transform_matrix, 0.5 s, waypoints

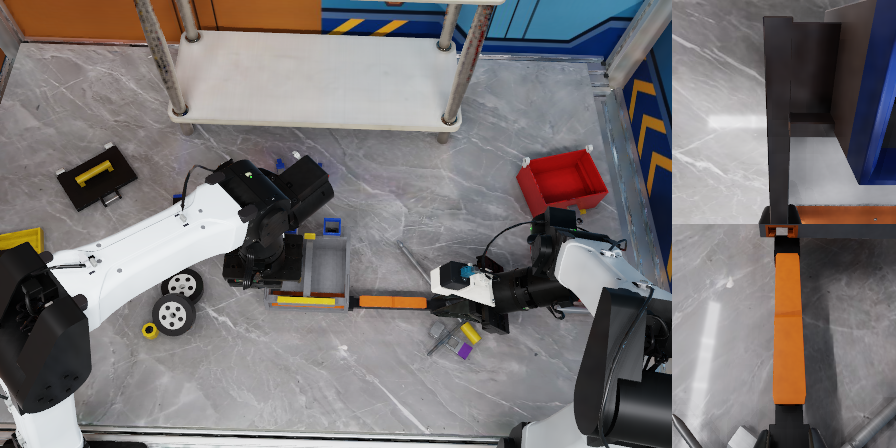R 234 -211 48, 1 76 -65, 100 -1 1, 20. L 253 46 86, 0 0 -100, -1 -100 0, 7. Camera -43 -40 890, 43 -1 -90, 2 -100 2
right matrix: -0.005 1.000 0.011 0.234 0.646 -0.005 0.763 -0.211 0.763 0.011 -0.646 0.048; gripper: 0.020
left matrix: 1.000 -0.010 -0.003 0.253 -0.010 -1.000 0.003 0.046 -0.003 -0.003 -1.000 0.086; gripper: 0.007

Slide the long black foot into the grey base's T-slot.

right matrix: 0.002 1.000 0.006 0.232 0.640 -0.006 0.768 -0.201 0.768 0.002 -0.640 0.048; gripper: 0.007
left matrix: 1.000 -0.010 0.003 0.252 -0.010 -1.000 0.002 0.046 0.003 -0.002 -1.000 0.086; gripper: 0.000
